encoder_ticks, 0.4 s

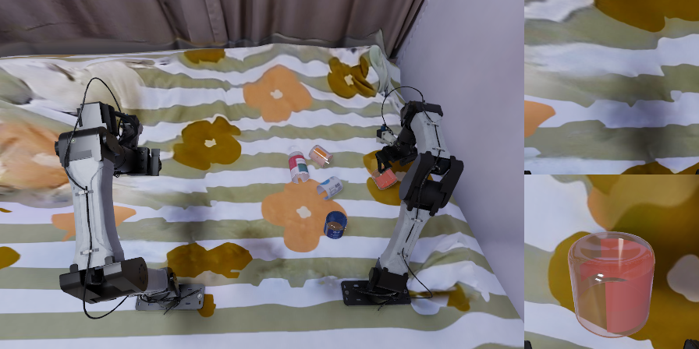R joints -16 126 118 -86 2 -35, 395 -432 107, -7 -2 -100, 33 -94 0, 88. L joints 12 78 100 -85 6 12, 276 352 299, 45 -1 -89, -1 -100 1, 92. Camera -156 39 899, 55 -1 -83, -2 -100 0
1866,3484,3396,1073,2070,1645,88,2189,2941,3186,1076,2120,2180,92

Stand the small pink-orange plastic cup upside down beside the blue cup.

1886,3575,3409,1080,2110,1671,89,2189,2941,3186,1076,2120,2180,92
